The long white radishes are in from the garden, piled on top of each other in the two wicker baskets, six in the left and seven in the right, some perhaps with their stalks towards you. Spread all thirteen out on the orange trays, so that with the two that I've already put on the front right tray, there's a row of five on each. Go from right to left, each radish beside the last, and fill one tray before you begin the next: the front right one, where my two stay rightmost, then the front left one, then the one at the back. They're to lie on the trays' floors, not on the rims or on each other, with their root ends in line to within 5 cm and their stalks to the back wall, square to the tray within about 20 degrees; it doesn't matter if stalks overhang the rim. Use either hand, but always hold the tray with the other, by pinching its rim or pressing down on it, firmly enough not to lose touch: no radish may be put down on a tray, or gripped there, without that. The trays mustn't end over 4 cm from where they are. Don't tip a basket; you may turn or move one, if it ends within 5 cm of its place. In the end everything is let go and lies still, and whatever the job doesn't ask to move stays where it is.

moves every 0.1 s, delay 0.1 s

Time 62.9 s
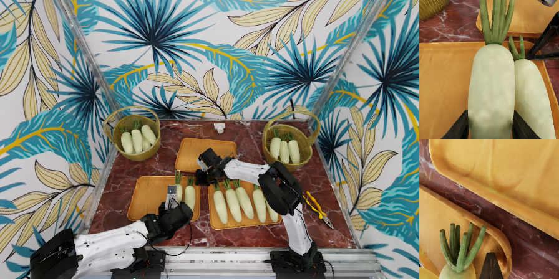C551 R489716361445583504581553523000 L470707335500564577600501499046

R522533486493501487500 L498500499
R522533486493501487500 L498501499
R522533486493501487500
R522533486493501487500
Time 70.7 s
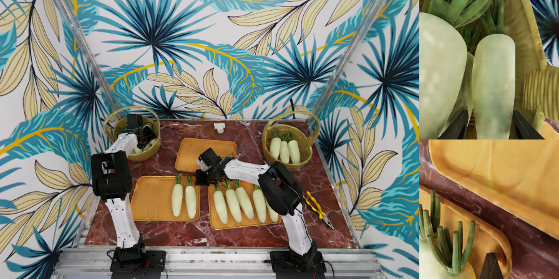C551 R489716361445583504581553523000 L427702419504580561574457551051

R522533486493501487500 L509506499
R522533486493501487500 L509506499
R522533486493501487500 L509506499
R522533486493501487500 L508504499
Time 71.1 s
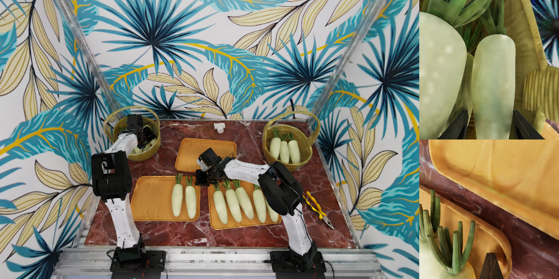C551 R489716361445583504581553523000 L427702419504579561575457551051

R522533486493501487500 L507503499
R522533486493501487500 L504502500
R522533486493501487500 L502500500
R522533486493501487500
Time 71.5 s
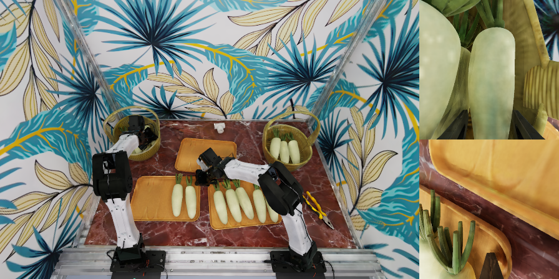C551 R489716361445583504581553523000 L429704419505579561575457550051

R522533486493501487500
R522533486493501487500
R522533486493501487500
R522533486493501487500
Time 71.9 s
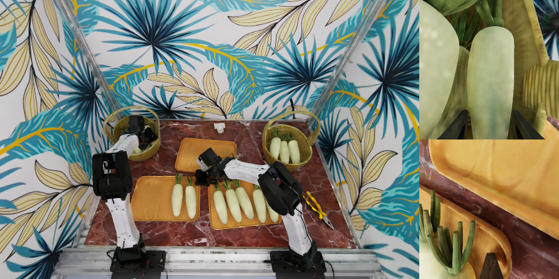C551 R489716361445583504581553523000 L429704419506579561575456550051

R522533486493501487500 L499501500
R522533486493501487500 L499503500500499501500
R522533486493501487500 L499503500500499501478
R522533486493501487500 L499502500500499501478
R522533486493501487500 L499501500500499500485
R522533486493501487500 L499501500500500500485
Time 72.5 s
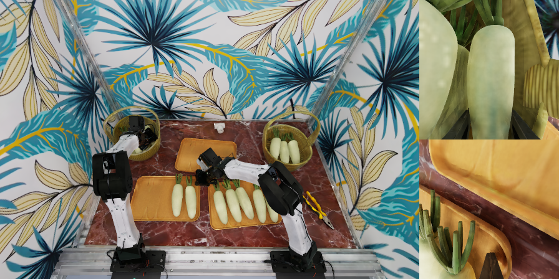C551 R489716361445583504581553523000 L429704419506579561575456550044

R522533486493501487500 L499501500500500500485
R522533486493501487500 L498492500500499501490
R522533486493501487500 L497484500500498502490
R522533486493501487500 L497473501502500503490
R522533486493501487500 L496462502504502505490
R522533486493501487500 L495462504507509509490
R522533486493501487500 L495463506510516514490
R522533486493501487500 L490462505515518518490
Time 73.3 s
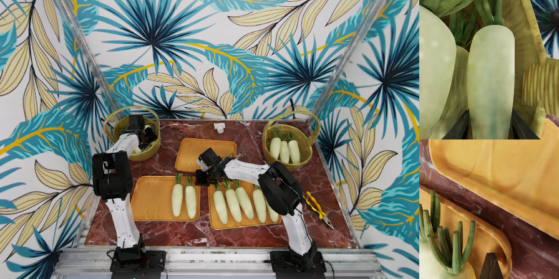C551 R489716361445583504581553523000 L429703419505580560578460548044

R522533486493501487500 L486458506521519521490
R522533486493501487500 L481446501529514523490
R522533486493501487500 L476434497535508523490
R522533486493501487500 L477431490534505521490
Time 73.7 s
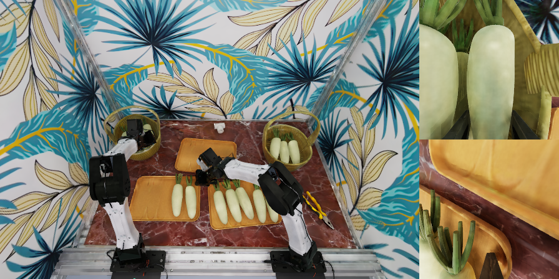C551 R489716361445583504581553523000 L427702415503574567590469530044

R522533486493501487500 L478430487530505518490
R522533486493501487500 L483435481518506514490
R522533486493501487500 L489443474507506511490
R522533486493501487500 L500455464499506508490
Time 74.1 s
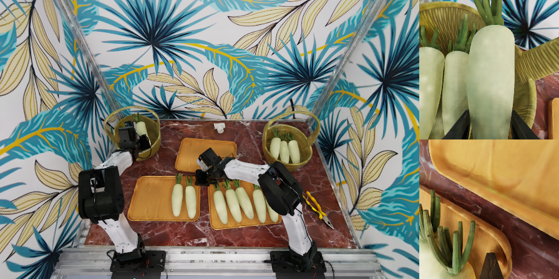C551 R489716361445583504581553523000 L423691408497560580595477520044

R522533486493501487500 L509472453492506505490
R522533486493501487500 L519491436486506504490
R522533486493501487500 L527503425482506504490
R522533486493501487500 L533508416480505504490
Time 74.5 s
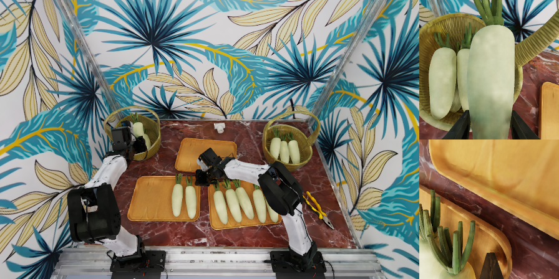C551 R489716361445583504581553523000 L425683395498565576597483517044

R522533486493501487500 L535507414480505505490
R522533486493501487500 L531510415481503505490
R522533486493501487500 L528514416481501506490
R522533486493501487500 L526521418481499505490
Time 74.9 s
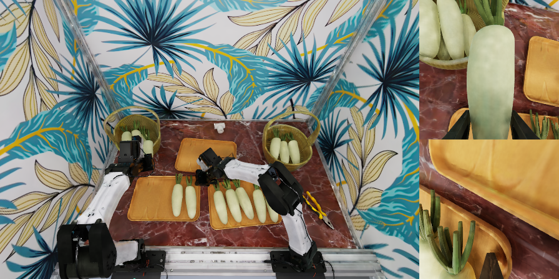C551 R489716361445583504581553523000 L439685370502577563599490510044

R522533486493501487500 L525525421481497505490
R522533486493501487500 L523527427483496505490
R522533486493501487500 L521526433485496505490
R522533486493501487500 L517522447489496504490
